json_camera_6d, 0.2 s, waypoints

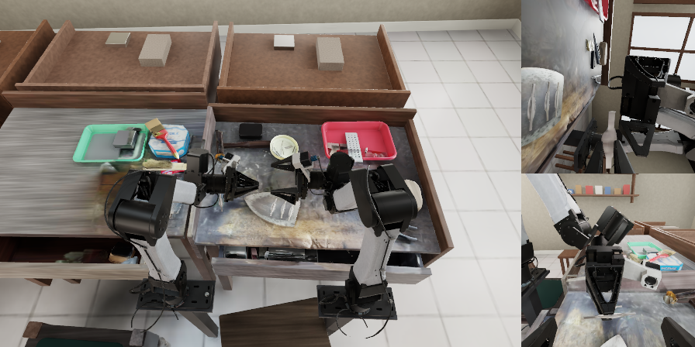R 42 14 895, -100 -3 2, 3 -82 57, 92. L -18 36 926, 98 5 18, 17 -60 -78, 11. Camera 917, 0 -56 -83
{"right": {"position": [0.042, 0.014, 0.895], "rotation": [0.002, -0.567, -0.823, 0.033, -0.823, 0.567], "gripper": 0.092}, "left": {"position": [-0.018, 0.036, 0.926], "rotation": [-0.069, -0.800, 0.597, 0.170, -0.599, -0.783], "gripper": 0.011}}

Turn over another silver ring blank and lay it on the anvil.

{"right": {"position": [0.032, 0.020, 0.903], "rotation": [-0.006, -0.583, -0.813, 0.028, -0.813, 0.582], "gripper": 0.092}, "left": {"position": [-0.002, 0.017, 0.905], "rotation": [0.020, -0.808, 0.589, 0.017, -0.589, -0.808], "gripper": 0.000}}
